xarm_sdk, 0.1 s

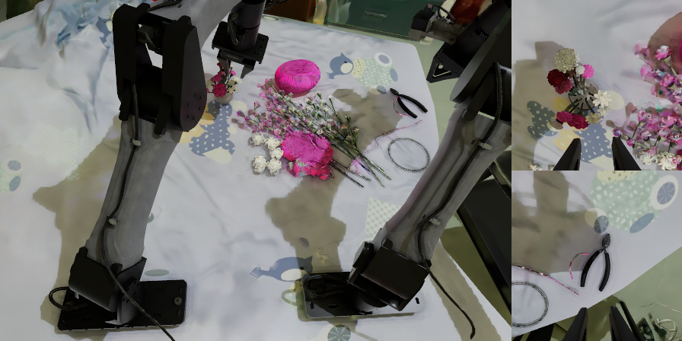R 427 -431 119, 26 10 -96, 73 -68 12, 23. L 458 7 110, 18 15 -97, -24 -95 -20, 31. Camera -80 -2 562, 52 -4 -85, -5 -100 2
right.set_servo_cartesian([426.7, -431.3, 119.3, 172.9, -14.5, 48.8])
right.set_gripper_position(209)
left.set_servo_cartesian([458.4, 6.6, 109.7, -168.6, -7.4, -15.8])
left.set_gripper_position(284)

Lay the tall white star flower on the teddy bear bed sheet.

right.set_servo_cartesian([426.7, -431.3, 119.4, 172.9, -14.4, 48.8])
right.set_gripper_position(206)
left.set_servo_cartesian([467.5, 11.3, 93.9, -168.9, -8.3, -16.8])
left.set_gripper_position(213)
